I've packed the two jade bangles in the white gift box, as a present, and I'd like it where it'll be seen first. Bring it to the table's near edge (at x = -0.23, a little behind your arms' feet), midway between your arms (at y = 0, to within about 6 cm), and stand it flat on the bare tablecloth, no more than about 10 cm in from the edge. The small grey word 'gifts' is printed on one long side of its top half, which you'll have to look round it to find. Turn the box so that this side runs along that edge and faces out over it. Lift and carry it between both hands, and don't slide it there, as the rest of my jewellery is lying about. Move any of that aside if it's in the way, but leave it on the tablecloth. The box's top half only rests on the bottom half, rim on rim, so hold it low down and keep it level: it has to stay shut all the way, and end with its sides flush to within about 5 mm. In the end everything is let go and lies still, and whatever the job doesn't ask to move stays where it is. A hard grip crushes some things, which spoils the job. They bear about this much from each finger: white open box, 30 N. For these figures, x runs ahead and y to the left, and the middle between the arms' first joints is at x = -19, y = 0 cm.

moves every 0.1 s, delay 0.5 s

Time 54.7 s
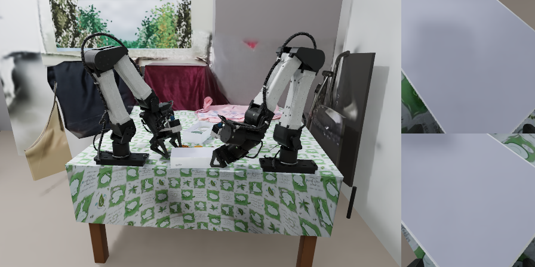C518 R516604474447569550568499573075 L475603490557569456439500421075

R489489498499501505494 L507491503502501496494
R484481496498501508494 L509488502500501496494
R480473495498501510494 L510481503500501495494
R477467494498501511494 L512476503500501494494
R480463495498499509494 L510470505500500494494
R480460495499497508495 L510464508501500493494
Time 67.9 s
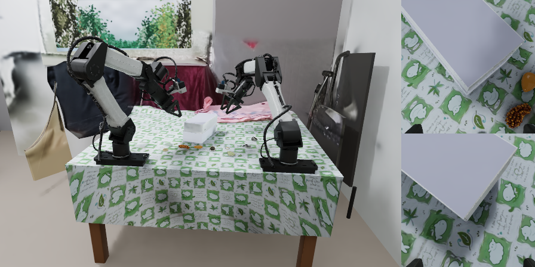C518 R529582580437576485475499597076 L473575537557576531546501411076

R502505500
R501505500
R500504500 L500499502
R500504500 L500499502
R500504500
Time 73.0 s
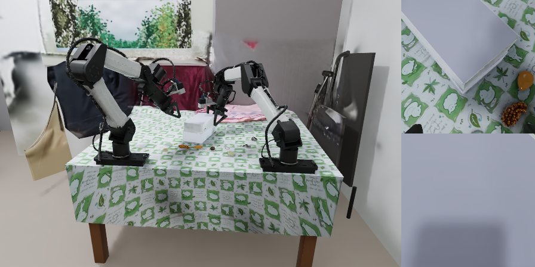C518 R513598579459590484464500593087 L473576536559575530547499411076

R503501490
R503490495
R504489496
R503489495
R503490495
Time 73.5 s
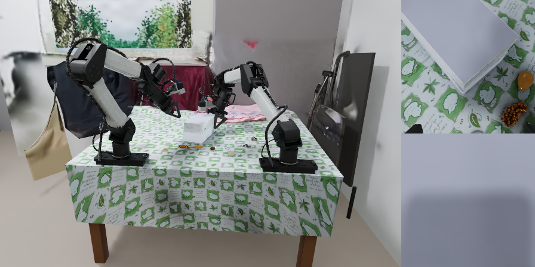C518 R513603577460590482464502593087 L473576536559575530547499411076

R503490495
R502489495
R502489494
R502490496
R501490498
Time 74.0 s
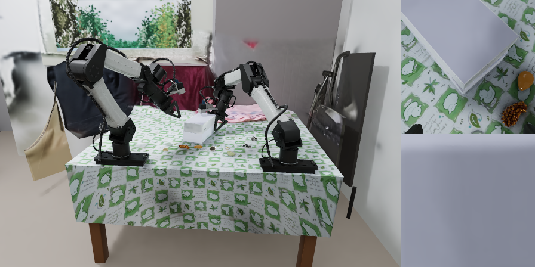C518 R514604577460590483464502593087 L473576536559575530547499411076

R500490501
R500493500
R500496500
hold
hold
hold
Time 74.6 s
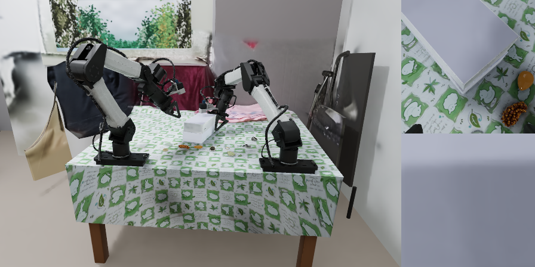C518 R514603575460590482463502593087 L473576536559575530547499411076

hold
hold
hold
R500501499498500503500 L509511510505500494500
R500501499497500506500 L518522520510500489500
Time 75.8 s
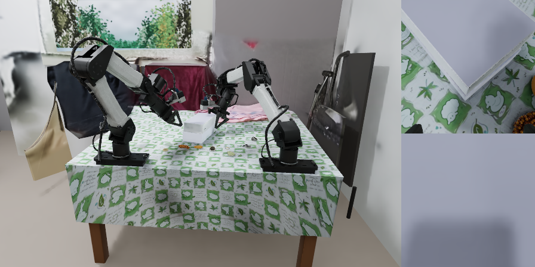C518 R514600576452586481463499593087 L474588539561572533548500412076

R496521497491498512500 L512512504501501498500
R496518498493499510500 L509510504
R496515499494499508500 L507510503
R496514498495499505500 L505507503
R497514498496499503500 L504505502
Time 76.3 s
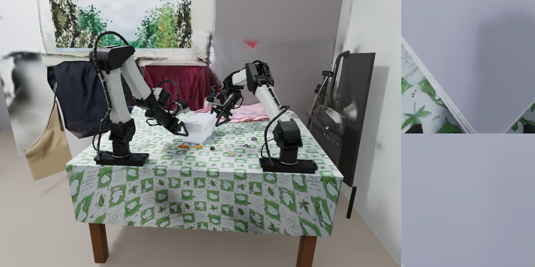C518 R515598576436573475462498592079 L481600544566566536548500412076

R498515497496499501500 L504502501
R498515498496500500500 L503503501
R499516498496500500500 L503504500
R499515498496500500500 L502504500
R499510498 L502504499
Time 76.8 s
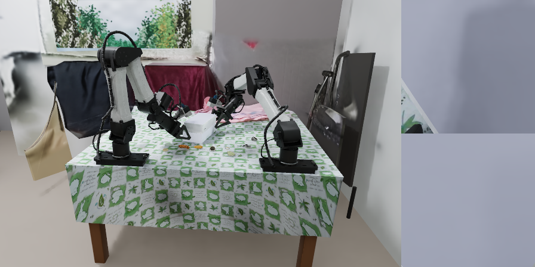C518 R514600576430565471461498592077 L482603544567565536548499412076

R499503500
R499498500
R499497501
hold
hold
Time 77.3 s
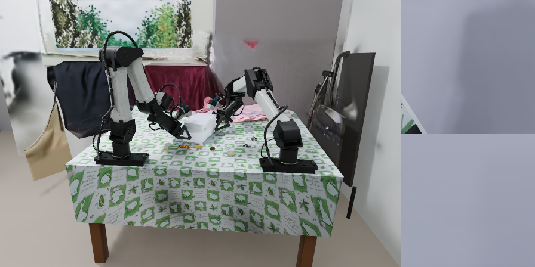C518 R514604575429564469461501592077 L483604544567565536547500412076

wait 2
R496499498501500500495 L504493506501500499495
R492499497501500500495 L509486513504500498495
R490497494500500501494 L511483516505500497494
R488494492500499501494 L513480519506500496494
R483487485497498502494 L513472521509499495494
R480479480493498502494 L514463525512498493494
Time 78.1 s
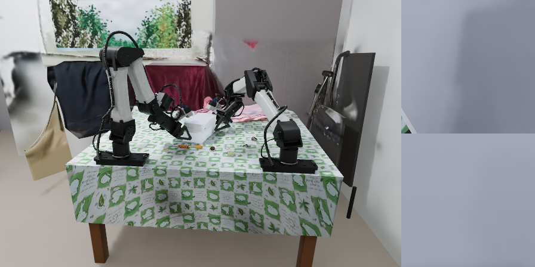C518 R513604575429563469461502592076 L483604545567565536547500412075

R477471474491497503494 L516452529515498491494
R472463469489496505494 L518441533517499489494
R472461470491497506494 L516434530517501489494
R471460472493497506494 L514428527517503489495
R471455471495499507495 L513423522518506489495
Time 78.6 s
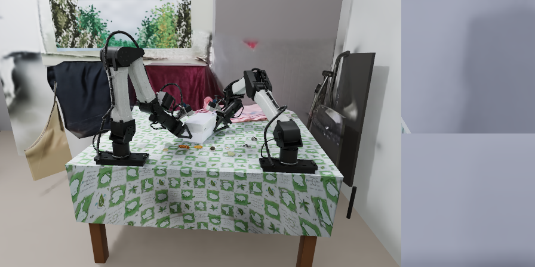C518 R513605574429563468460502592065 L485603545568564536547501412065

R471449471497502508507 L513420518519509488507
R471447467500505509500 L510428508518513488500
R470448466503508510500 L506436500518516489500
R471457459503511510500 L502447491517520490500
R472465455504513509500 L499458485515523491500
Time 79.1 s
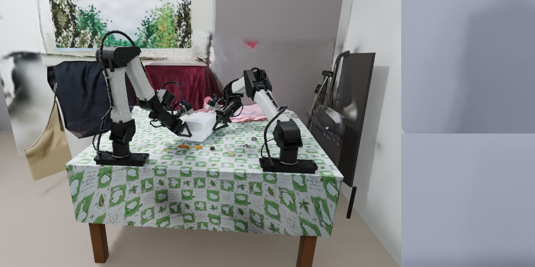C518 R512603573429563467461504592060 L484600544567566534546499411062

R473469450504514510500 L499461483515525491500
R474471449505515510500 L499462482515526490500
R474470448506516511500 L499463481516527490500
R475469449508516512500 L500462482516527489500
R477468451508518513500 L501467480513526489500
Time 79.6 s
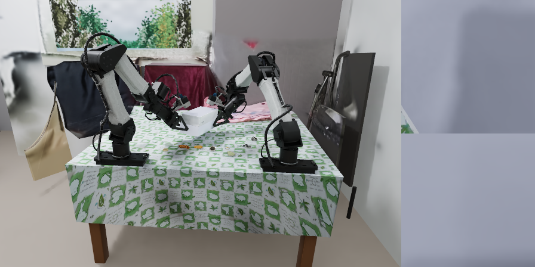C518 R513595563426564477474504596060 L482591538573563526533500406061

R479467452509519514500 L502471480510526489500
R481464455509522515500 L504471478510526488500
R482463457510525515500 L507471476509526487500
R486465458508527515500 L509471476507525486500
R490468460507530515500 L511471476506524486500
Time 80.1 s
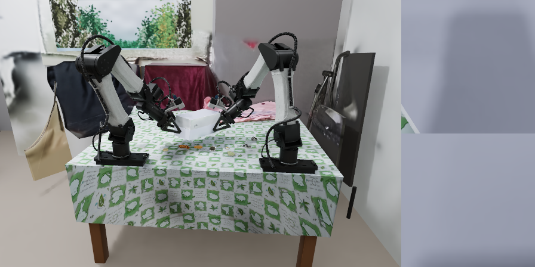C518 R514594541425566497500504600059 L477590525578562504506499400061

R490463464506531519507 L513471477505523486507
R488458470507533523500 L516471476504523486500
R483453472505534526500 L518476475503522485500
R478450472502535530507 L519481475503521484507
R477456469500533530500 L521484475501520484500
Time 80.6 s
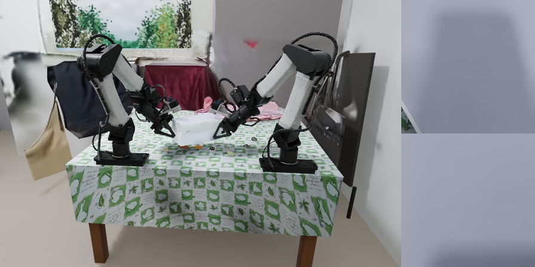C518 R516594517430568521529502596058 L475591513577562484479501402060

R476461465498532532500 L522486475500519484500
R475467468498529532500 L523489476498516485500
R472468471498527532507 L522491478497514485500
R470468479499524533500 L521492482495511486500
R468468482500520532500 L519493484494509487500
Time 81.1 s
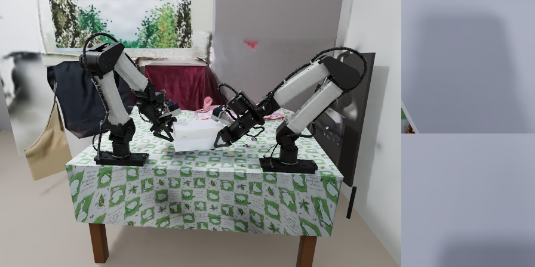C518 R517595495440569541553497585056 L476592503570563466453504412058

R469470491500517533500 L517491488494506487500
R469472496500514533500 L515490491494504487500
R469471501501512532500 L514489493494502488500
R469471503501511532500 L512489494493502489500
R469470504502510531507 L512489494493502489507
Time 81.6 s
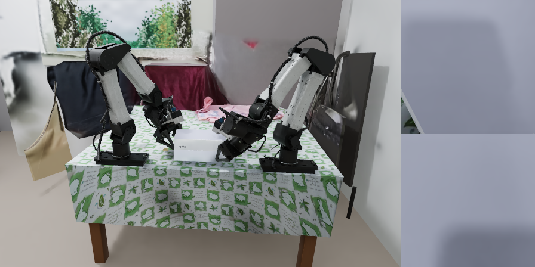C518 R519602478448569550565494575053 L480597494562563453437505423057

R470471505502509530500 L512489494493501489500
R479479508503508524500 L506490493493501492500
R487486510505507518500 L500495491492501495500
R491490506503505512500 L495501493495501500500
R495493503502503506500 L489508495498500505500
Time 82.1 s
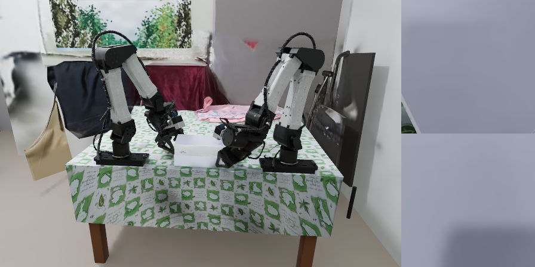C518 R519605475450569552569495572053 L481601493561563451434506425056

R495493503502503506534 L489507494498500506531
R495493503502503506534 L489507494498500506531
R494491504502503507519 L491503494497501504518
R493489504502503508500 L493500494496501503500
R493489505502503508500 L494499493495501502500
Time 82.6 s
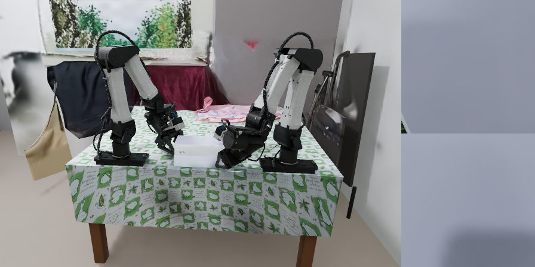C518 R519606476449567554570496572052 L480603493561562451435504424056

R493489504502503508500 L495497493496501501500
R493489504502503508500 L495497493496501501500
R494490504502503507500 L496497493495500501500
R494490504502503507500 L496497494496500501500
R495492503501502506500 L498497495497500501500
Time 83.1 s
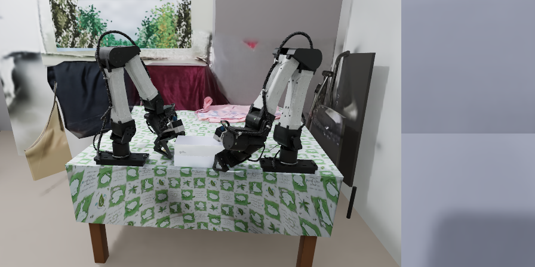C518 R519607475450568553569495572085 L479605494559565453435503424086

R496494501500501505500 L499497497
R498497501 L501497499
L502497500
R502502501 L502498501
R503503501 L502498501
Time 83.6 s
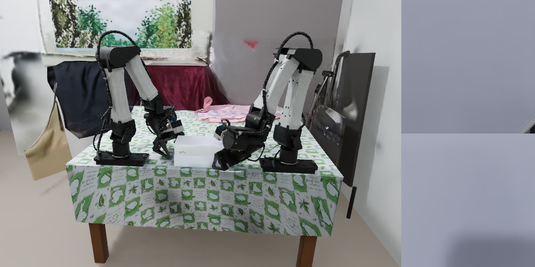C518 R519606476449566555571496571085 L478605492557565451434501425086

R503503501 L502498502
R503503501 L502498502
R503503501 L501499502
R503503501 L501499501
R502502501
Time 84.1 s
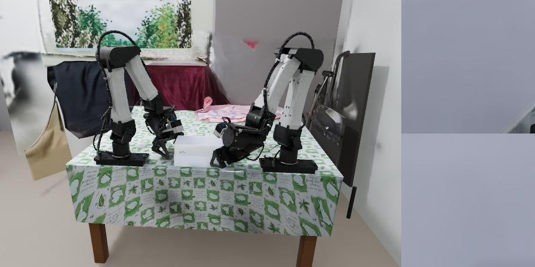C518 R517604476446563555571500570085 L477605491557565449434499425086

R501502500
hold
hold
hold
R511493496501501497500 L493491502498500501500
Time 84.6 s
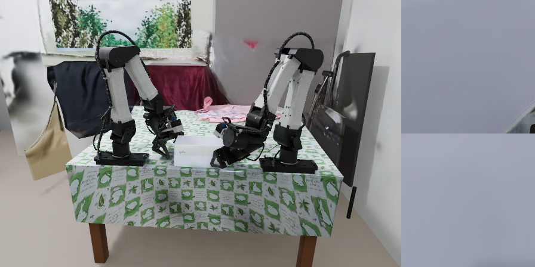C518 R518604476446563555572500570085 L478604492557564449434500425086

R521486494502502495500 L485481502497501502500
R533469491504503492500 L476464504496503504500
R539453490505505491500 L468452501495505506500
R534443486503504494500 L468447506498505506500
R531440485501504495500 L469448509501505506500
R527439485499503496500 L471449512501502508500
R524438483497503495500 L473449513501500510500
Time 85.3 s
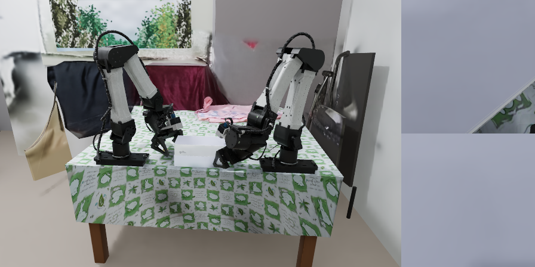C518 R521603475447565555571498570085 L476601493558564450436498423086

R521457494499503494500 L477466503498501510500
R519477504502504493500 L482484493497502508500
R518493512504503493500 L486499487495504507500
R514496508504502494500 L489502490496503506500
R510496505502501495500 L491503493498503505500
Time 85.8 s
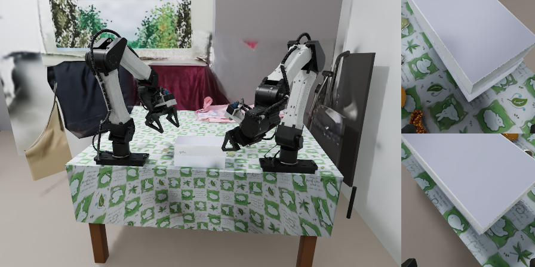C518 R526584463446567551570502571085 L470582503559566454438502422086

R509496504502501496500 L492503495499503504500
R507496503502500497500 L493503496499502503500
R505496502 L495502498
R503497501 L497501499
R501498501
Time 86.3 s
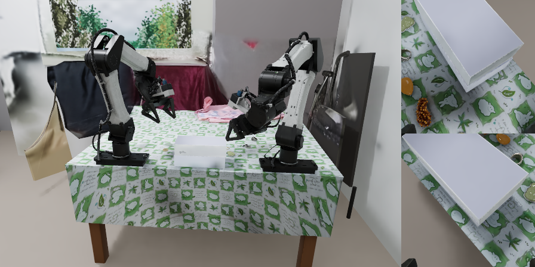C518 R529574461448569551572503570085 L467573505557569455439498421086

hold
hold
hold
hold
hold
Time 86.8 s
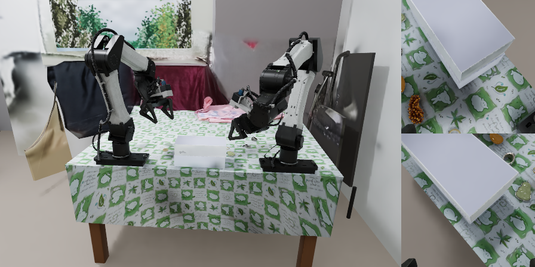C518 R531573462450570552572499570085 L465573504554570454438496422086

hold
hold
hold
hold
hold
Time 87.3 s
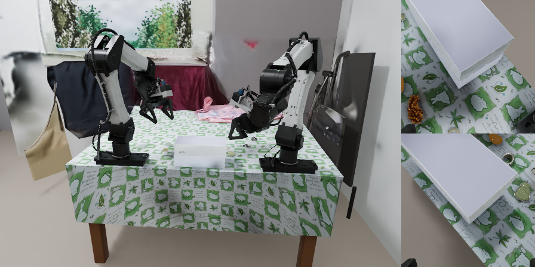C518 R532573462451570552572499569085 L465573504553571453437496422086

hold
hold
hold
hold
hold
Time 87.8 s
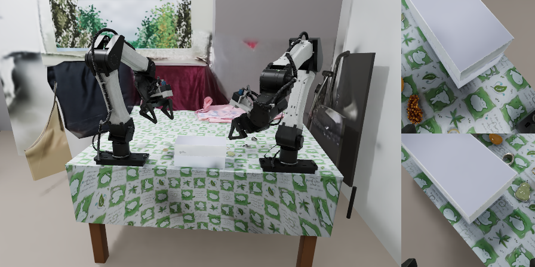C518 R532573462451570552572499569085 L465573504553570453437496422086

done
